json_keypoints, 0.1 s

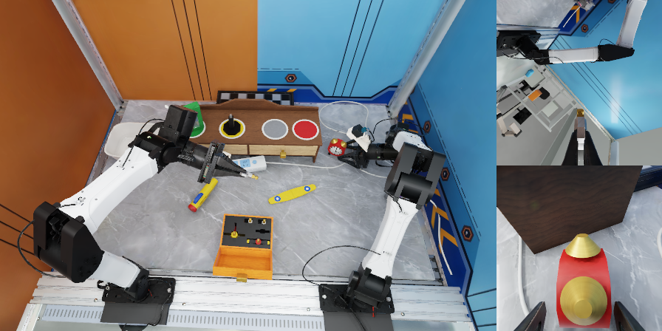R 492 -334 31, 33 80 -50, 92 -40 -4, 62. L 229 16 304, -24 -94 -23, 68 -33 66, 6. Camera -134 -26 905, 54 4 -84, 4 -100 -2
{"right": {"points": [451.8, -429.8, 90.3, 454.4, -317.2, 32.2, 529.0, -350.0, 29.3]}, "left": {"points": [257.3, 129.5, 331.6, 237.6, 11.9, 312.3, 219.8, 20.7, 295.0]}}

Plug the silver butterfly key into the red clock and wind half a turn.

{"right": {"points": [453.2, -430.7, 100.4, 457.4, -319.2, 40.4, 532.1, -351.9, 40.2]}, "left": {"points": [257.2, 129.5, 331.6, 235.5, 13.0, 310.2, 222.0, 19.6, 297.1]}}
